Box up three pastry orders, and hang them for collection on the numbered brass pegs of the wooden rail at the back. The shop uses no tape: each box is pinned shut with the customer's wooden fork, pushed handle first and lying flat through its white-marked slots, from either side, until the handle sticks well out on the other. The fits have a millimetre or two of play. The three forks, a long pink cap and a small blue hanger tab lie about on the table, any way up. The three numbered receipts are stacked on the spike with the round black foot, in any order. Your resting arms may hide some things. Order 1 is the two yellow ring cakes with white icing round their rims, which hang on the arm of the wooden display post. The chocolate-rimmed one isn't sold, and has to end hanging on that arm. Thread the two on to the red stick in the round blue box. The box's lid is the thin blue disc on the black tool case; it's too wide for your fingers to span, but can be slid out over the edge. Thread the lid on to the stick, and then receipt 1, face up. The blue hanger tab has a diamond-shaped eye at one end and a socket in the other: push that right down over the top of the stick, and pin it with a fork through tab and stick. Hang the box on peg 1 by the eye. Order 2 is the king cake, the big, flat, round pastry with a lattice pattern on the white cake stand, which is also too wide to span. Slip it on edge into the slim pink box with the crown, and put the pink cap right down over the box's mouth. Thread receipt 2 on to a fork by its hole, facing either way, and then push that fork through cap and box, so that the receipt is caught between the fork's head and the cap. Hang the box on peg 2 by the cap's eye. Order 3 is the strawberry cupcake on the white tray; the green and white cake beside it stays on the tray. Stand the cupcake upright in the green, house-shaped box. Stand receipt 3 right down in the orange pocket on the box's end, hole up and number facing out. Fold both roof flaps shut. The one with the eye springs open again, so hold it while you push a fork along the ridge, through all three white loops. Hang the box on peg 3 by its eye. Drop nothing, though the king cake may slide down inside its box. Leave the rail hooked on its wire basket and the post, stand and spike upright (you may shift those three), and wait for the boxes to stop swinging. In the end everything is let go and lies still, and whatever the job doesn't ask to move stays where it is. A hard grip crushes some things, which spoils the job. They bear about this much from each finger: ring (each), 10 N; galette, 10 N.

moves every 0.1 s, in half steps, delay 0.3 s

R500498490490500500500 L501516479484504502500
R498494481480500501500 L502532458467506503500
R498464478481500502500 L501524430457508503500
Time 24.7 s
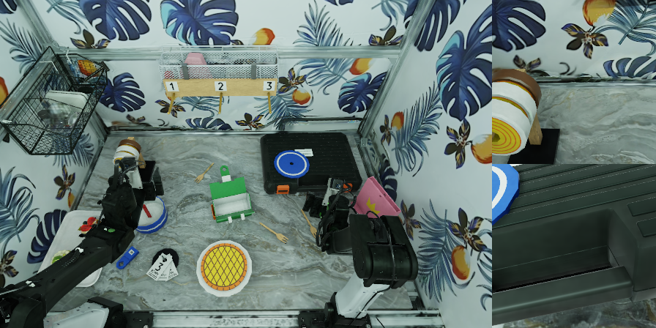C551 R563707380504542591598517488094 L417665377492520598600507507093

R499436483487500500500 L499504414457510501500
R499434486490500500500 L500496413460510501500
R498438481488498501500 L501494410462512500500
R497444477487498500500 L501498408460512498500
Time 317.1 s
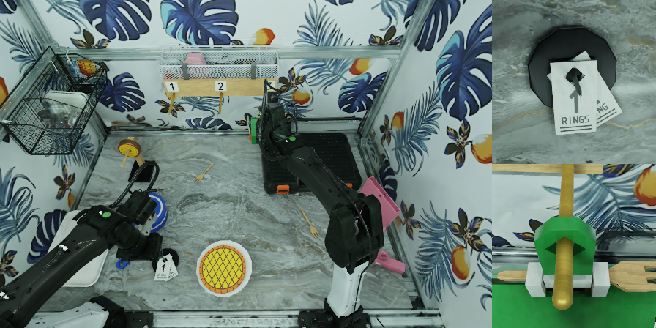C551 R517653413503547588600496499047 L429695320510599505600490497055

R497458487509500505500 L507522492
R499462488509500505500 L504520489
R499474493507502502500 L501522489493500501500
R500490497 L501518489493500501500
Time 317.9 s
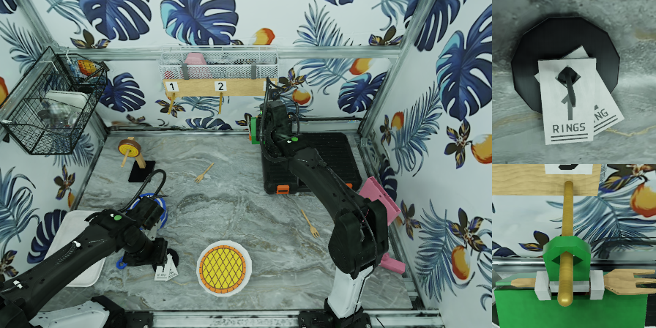C551 R516647411502543590600498499047 L430701319510600501600490499055

R498508504 L499508488
R500508503 L499506488
R498508504 L500504490
R498508504 L500504490
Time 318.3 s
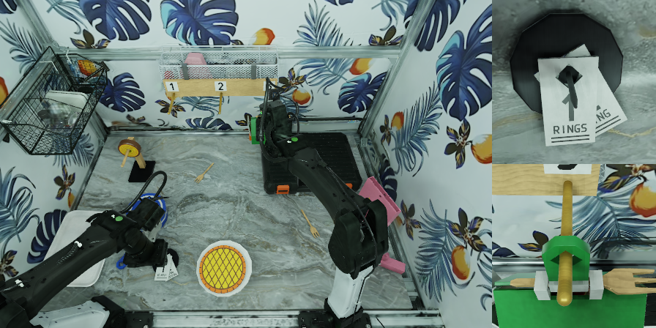C551 R517647411502543590600498498047 L430702319509600501600491499055

R498508504 L500504490
R500508503 L498504491
R498506501 L498502494
R498504501 L499502496
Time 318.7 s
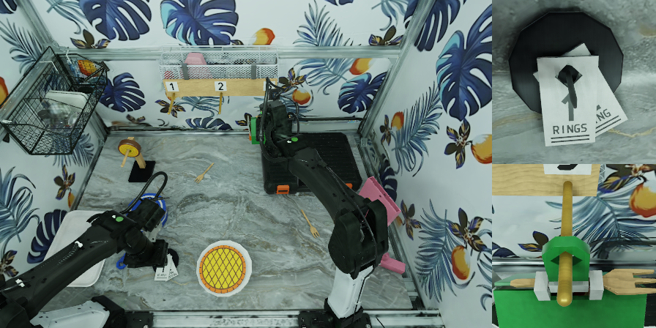C551 R516647411502543590600498498047 L430702318509600500600491498055

hold
hold
hold
hold
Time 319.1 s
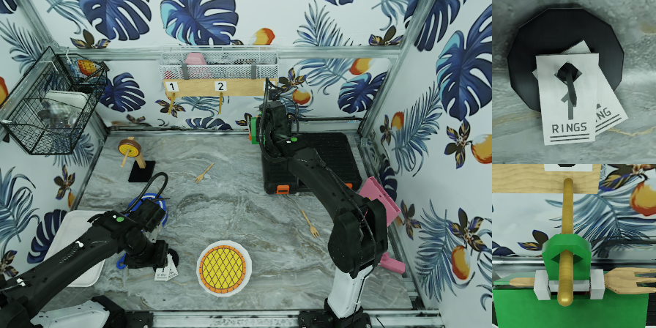C551 R516647412502543590600498498047 L430703318509600500600491499055

hold
L505510509503500498500
L511520517506500495500
L512536519506500495500
L515544519509500495500
L513532520509500495500
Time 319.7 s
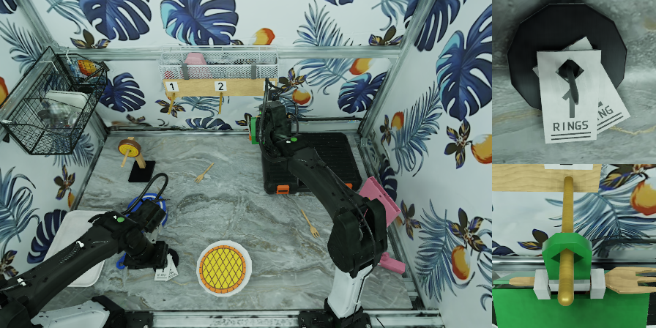C551 R516648412502543590600498498047 L430704317509600498600491499055

L512528519509500495500
L511524517508498497500
L507526512505498496500
L506522511
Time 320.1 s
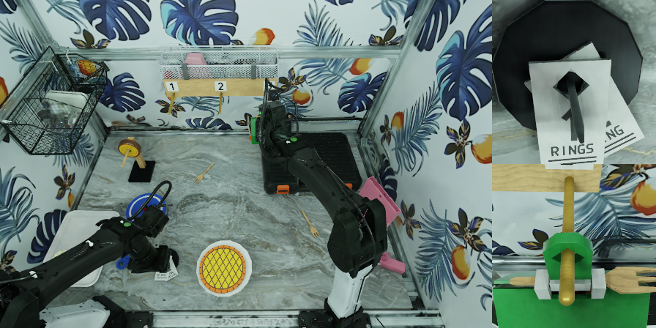C551 R516648412502543590600498498047 L431711317509600498600491498055

L506518511
L507516512506500498500
L506516511
L505516509504500499500
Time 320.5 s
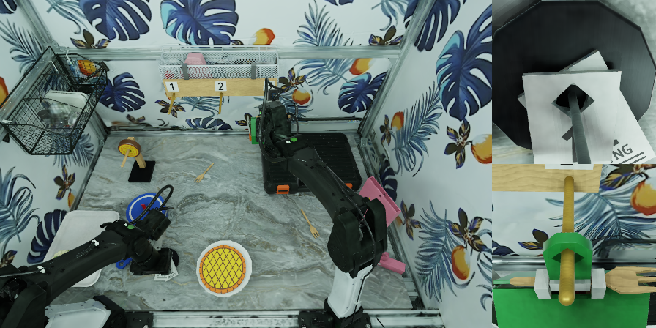C551 R516648412502543590600498498047 L431715317509600497600491499055

L503512508503500500500
L502506506
L503502508
L502500509
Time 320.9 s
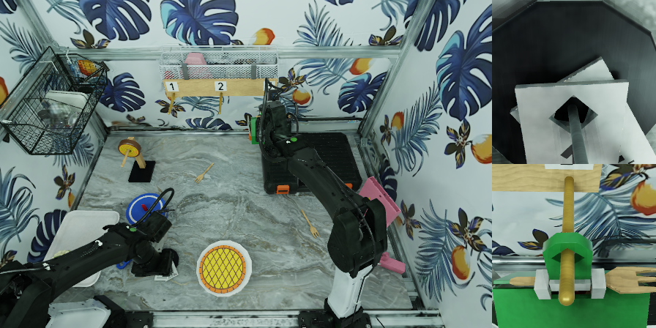C551 R516648412502543590600498498047 L431718316509600497600491499055

L503500510
L502500509
L502500509
L501500507
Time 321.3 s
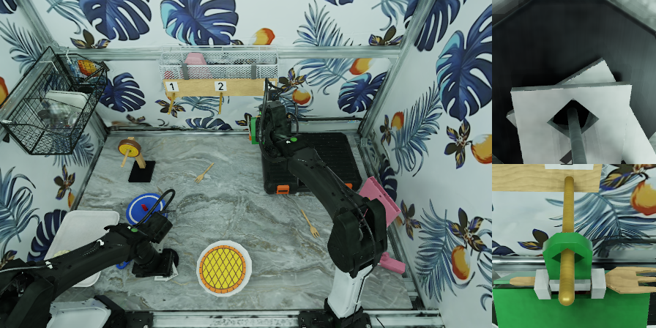C551 R516648412502543590600498498047 L431718316509600497600491499055

L502498506
L501498504
hold
hold
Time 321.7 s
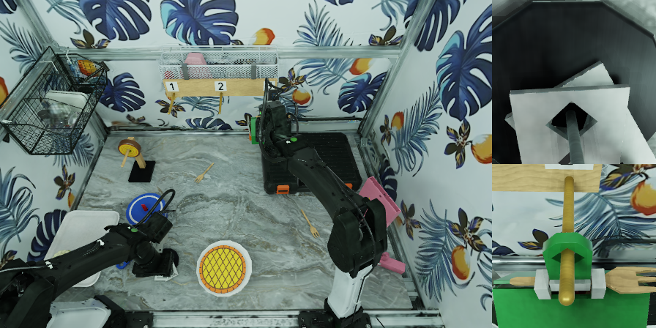C551 R516648412502543590600498498047 L431718317509600498600491499055

L500498503500500500495
L500498503500500500495
L500498503500500500493
L501500502500500500493
L502500503502500499493
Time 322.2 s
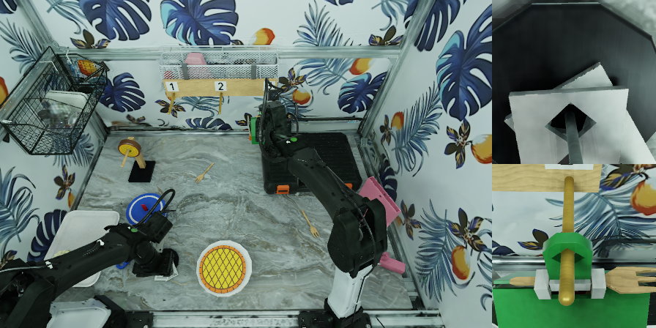C551 R516648412502543590600498498047 L431718317509600497600491499051

L502498503502500499493
L502498503502500499493
L504498505502500499493
L504498505502500499495
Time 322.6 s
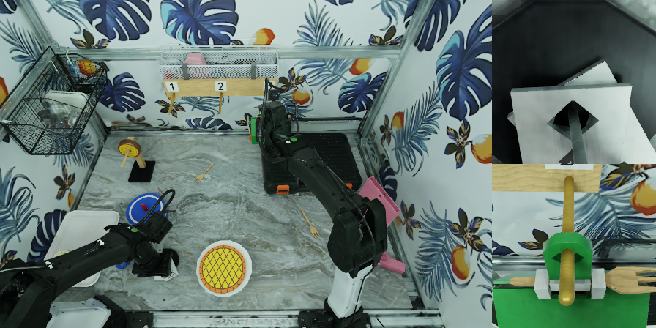C551 R516648412502543590600498498047 L431718316509600497600491499042

L504498505502500499495
L504498505502500499506
L504498505
L504498505
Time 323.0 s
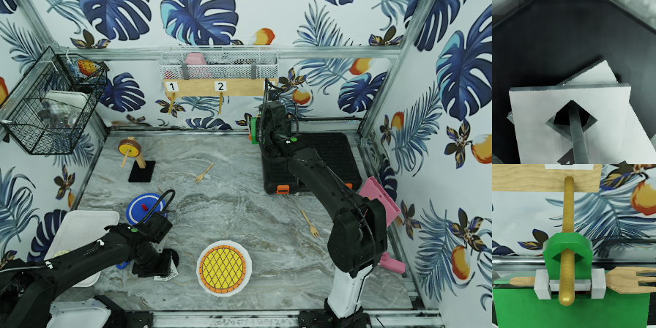C551 R516648412502543590600498498047 L431718316509600497600491499041

L502498506
L502498506
L504498505
L504500505
L502500503
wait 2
L501486502
L501472502
L500462500
L494460492
L490460485
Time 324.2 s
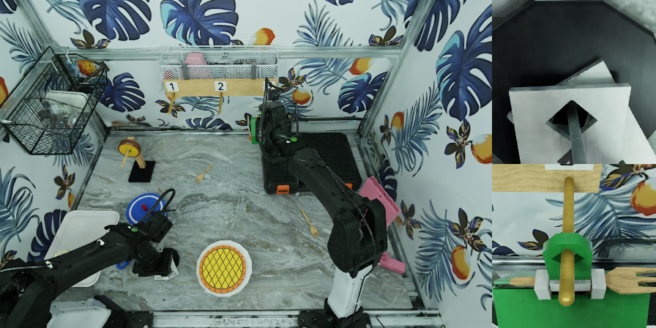C551 R516648412502543590600498498047 L432717318510600499600490498041

L489458483
L490458480
L488456479495500504500
L478452479489504506500
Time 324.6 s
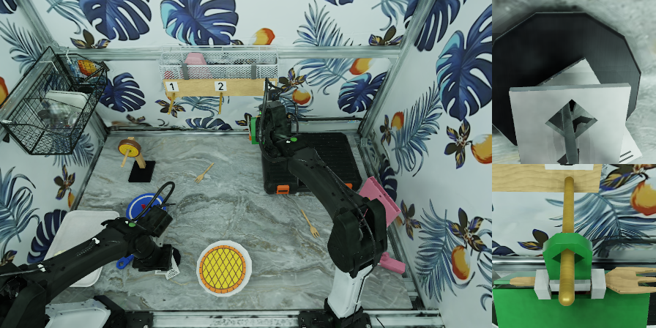C551 R516648412502543590600498498047 L433711319510599500599490498041

L469446476486508508500
L458446498488512507500
L450454514491518507500
L452464520492520506500
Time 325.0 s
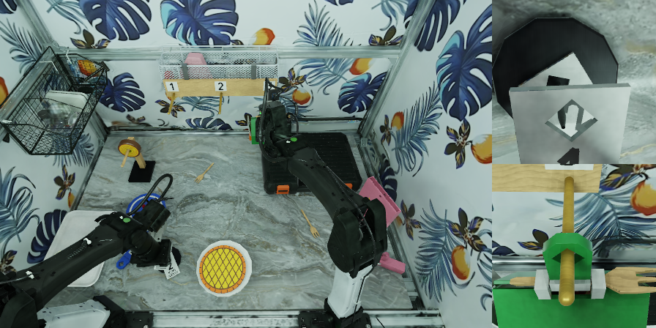C551 R516648412502543590600498498047 L433703322511599502599489498041

L447476524488518507500
L441482526485512507500
L435484534484506505500
L452490517485508504500
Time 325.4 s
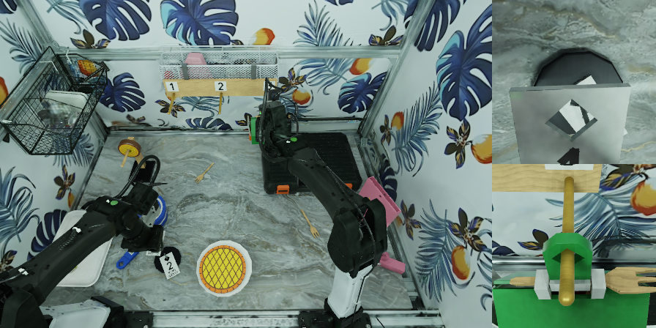C551 R516648412502543590600498498047 L427696330511599504599490493041

L455490518487506503500
L457490516486504501500
L452490523486500501500
L465494510486502501500
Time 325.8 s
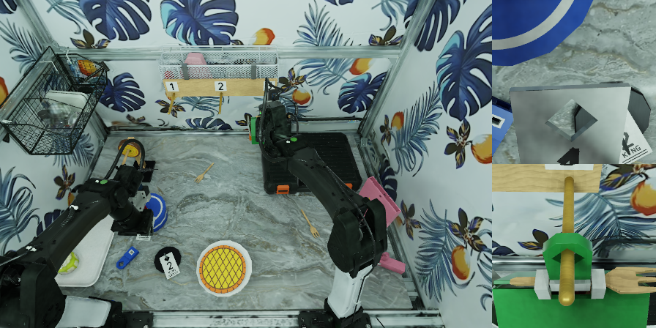C551 R516648412502543590600498498047 L419693339509600503599491494041

L478500502487504500500
L485504497487502500500
L484504500490500500500
L487504500490500500500
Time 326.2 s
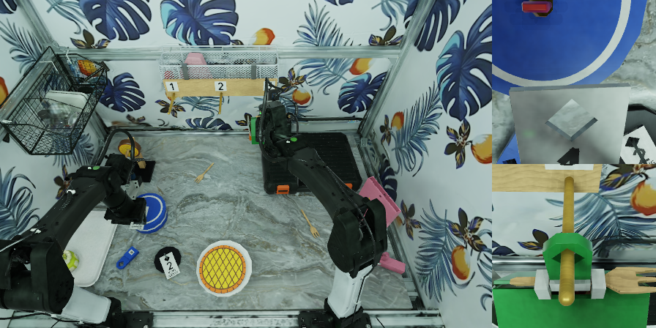C551 R516648412502543590600498498047 L413692347508600503600492496041

L489504496492500499500
L492506493490500500500
L493510491490500500500
L495512494490500500500
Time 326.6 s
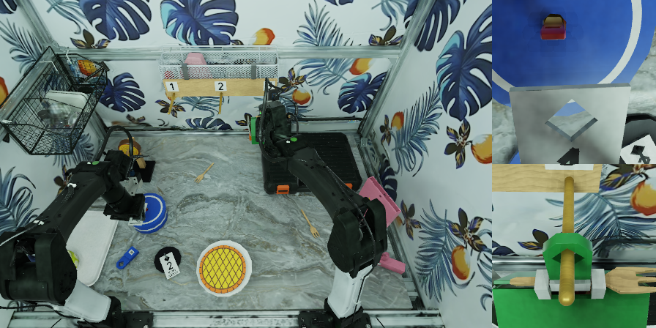C551 R516648412502543590600498498047 L411692351508600502600492497041

L495512494490500500500
L494512492490500500500
L494510487490500500500
L495508484490500500500
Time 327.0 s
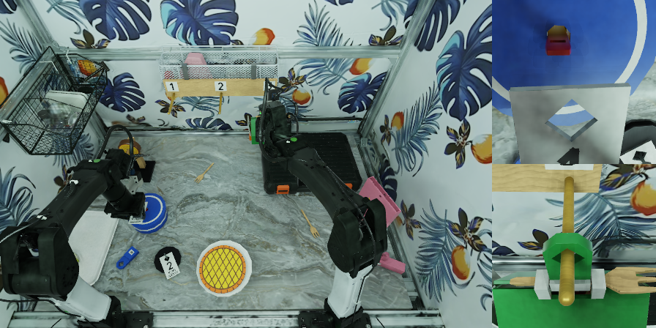C551 R516648412502543590600498498047 L411693352508600501600492497041

L494504482490500500500
L495504481490500500500
L495504481490500500500
L495502481490500500500
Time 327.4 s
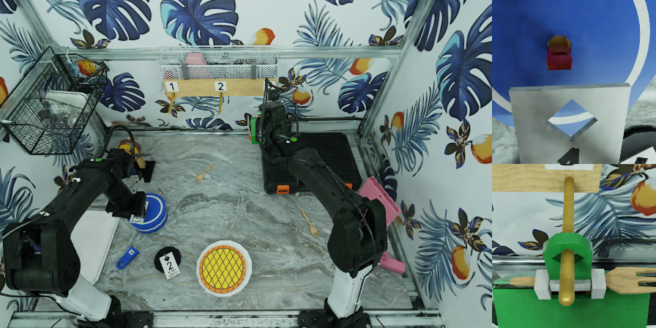C551 R516648412502543590600498498047 L411694353508600501600492497041

L496502482492500499500
L498502484493500501500
L499500488
L501500492
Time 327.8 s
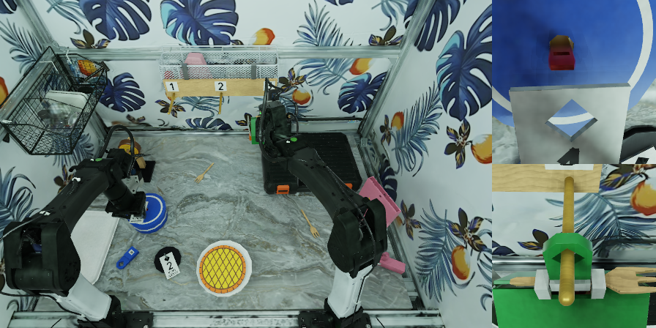C551 R516648412502543590600498498047 L410695352508600499600492497041

L501500494
hold
hold
hold
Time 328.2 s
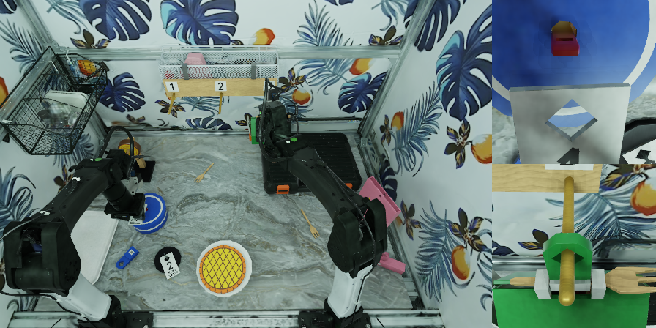C551 R516648412502543590600498498047 L410695351508600497600492498041

hold
L501502507
L500502516
L499506524
L500506528502502499500
L500506526
L500506523
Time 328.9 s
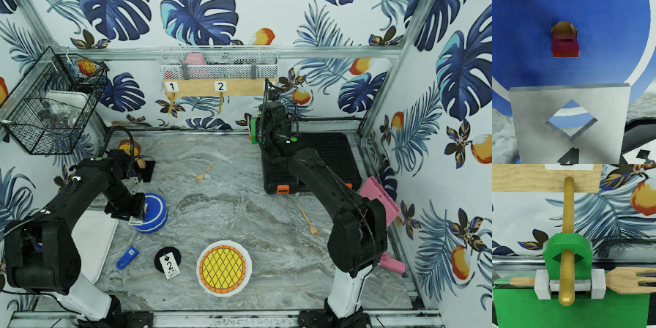C551 R516648412502543590600498498047 L410695352508600496600492498041

L500508523506500498500
L499510521507500499500
L500512516504498499500
L499514508
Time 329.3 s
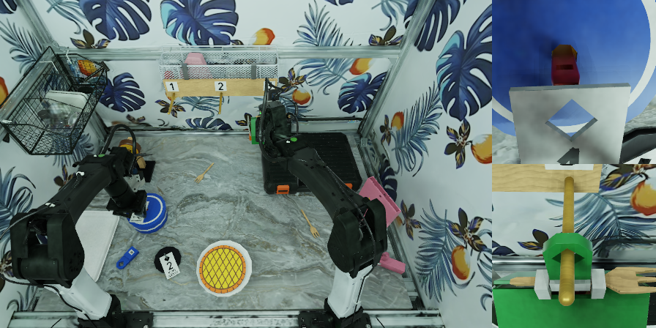C551 R516648412502543590600498498047 L410696355508600496600492497041

L498512504
L498510501
L499510498
L499510498
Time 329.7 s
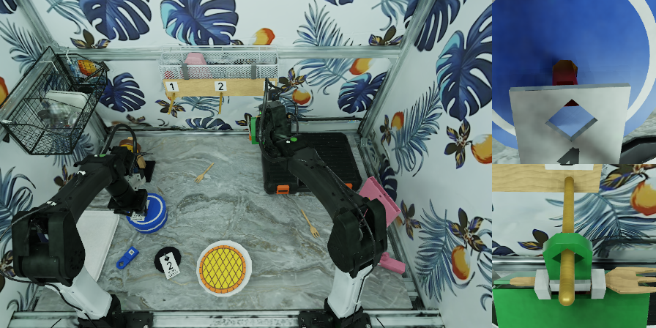C551 R516648412502543590600498498047 L410697356508600498600492496041

L499510498
L499510498
L499510498
L499506498
hold
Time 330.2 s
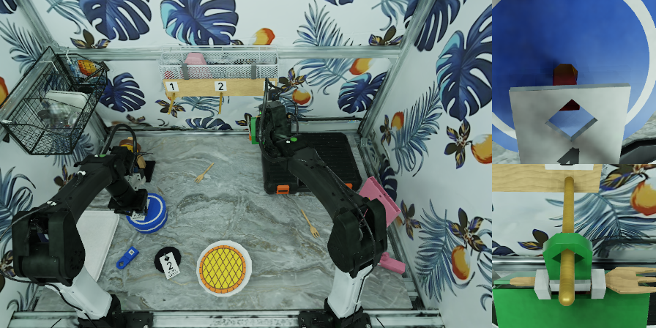C551 R516648412502543590600498498047 L410697356508600498600492497041

hold
hold
hold
L503502500
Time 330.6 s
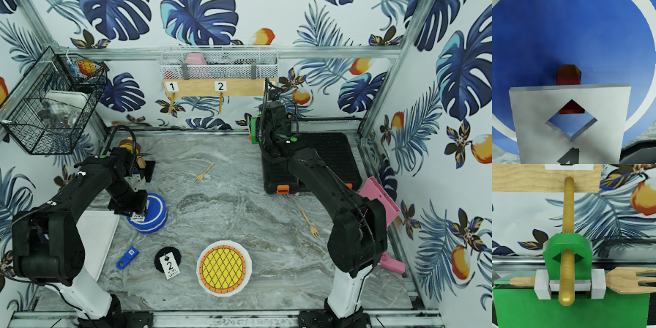C551 R516648412502543590600498498047 L410698356508600498600492497041

L501504502
L501506502
L501508502
L500508500
L501510502
L501510502
L501508502
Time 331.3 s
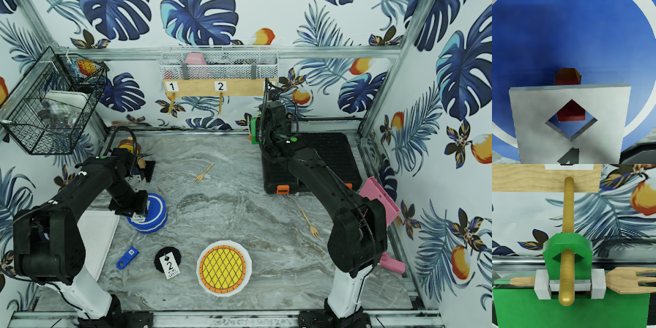C551 R516648412502543590600498498047 L410699356508600497600492497041

L501506502
L500504500
hold
hold
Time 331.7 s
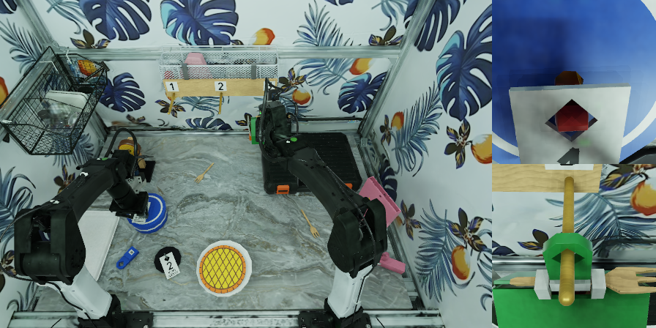C551 R516648412502543590600498498047 L410701356508600497600492497041

hold
hold
L501502504
L502504506
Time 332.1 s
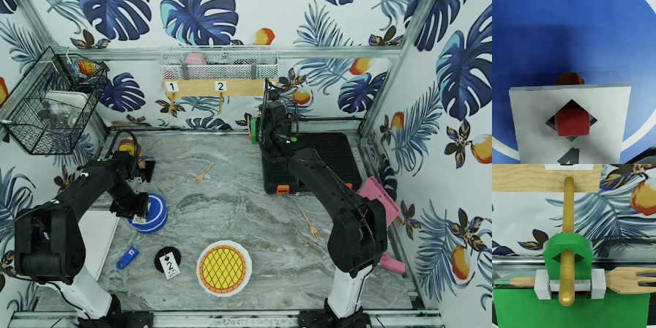C551 R516648412502543590600498498047 L410701356508600497600492497041

L501512504
L501516504
L501514502
L501514502
L501516502
L501514502
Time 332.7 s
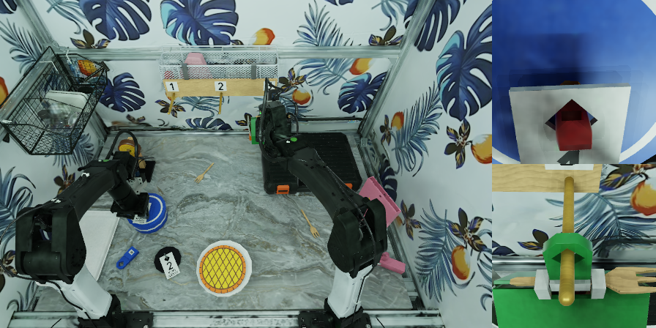C551 R516648412502543590600498498047 L410703356508600497600492497041

L502512499
L500510497
L502506496500502500514
L502502499500502500513
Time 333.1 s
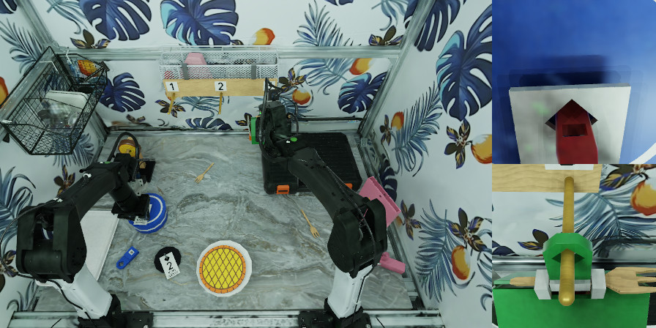C551 R516648412502543590600498498047 L410705356508600498600492497041

L499502498498502501509
L494504499
L494504499
L494502499
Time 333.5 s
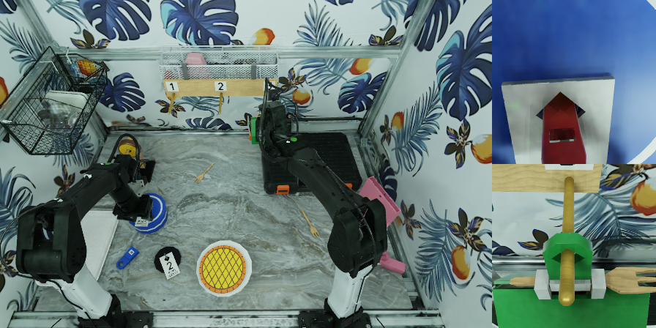C551 R516648412502543590600498498047 L411705356511599497599489497053

L494504499
L494502499
L494502499
L494502499
L494502499
L497502500
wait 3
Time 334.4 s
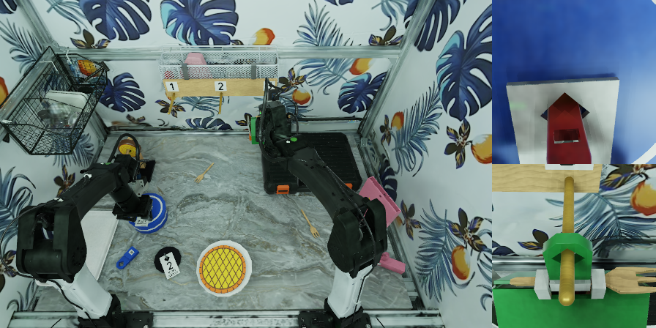C551 R516648412502543590600498498047 L411706356510600497599490497053

hold
L499472493
L499444486
L501422489500492497500
L506404498507486492500
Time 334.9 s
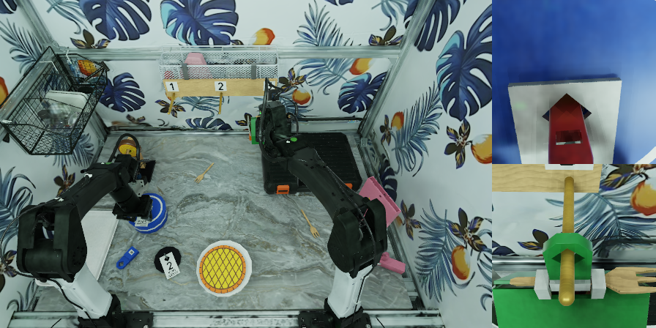C551 R516648412502543590600498498047 L410706356508600497600492497053

L506416498507472489500
L505434491507460487500
L505452483506450485500
L506462482506444482500
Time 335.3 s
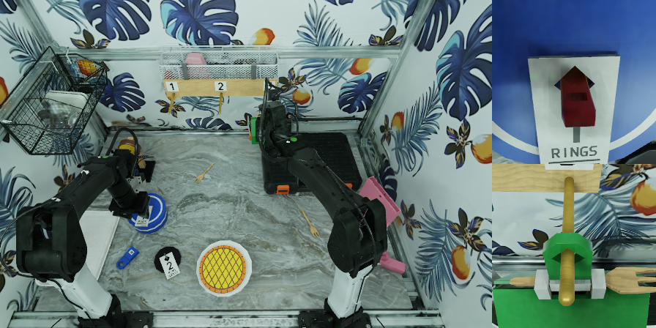C551 R516648412502543590600498498047 L409698356507600495600493500053

L508470478505440481494
L509476475504438479494
L510478477504438479500
L511478481507438479500
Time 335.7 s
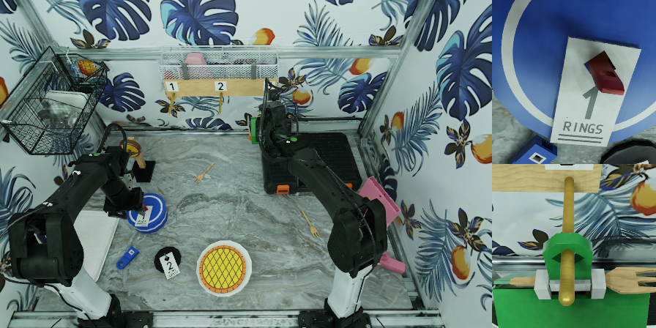C551 R516648412502543590600498498047 L407695354509600496597492523052

L510476484507438479500
L510476484508438481500
L509478485508438481500
L510480484507438479500
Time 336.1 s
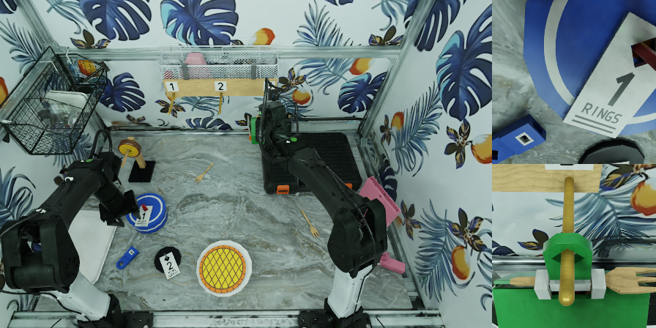C551 R516648412502543590600498498047 L406696349514599496586490549049

L509480485507438479500
L507480487507438479500
L507480487508438481500
L509480485508438481500
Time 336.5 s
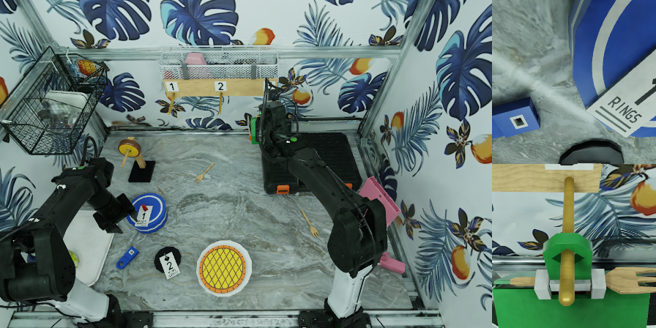C551 R516648412502543590600498498047 L404697345518598499569488572049

L510480487506438482500
L509482488505438481500
L509482488505438481500
L506484485505438481500
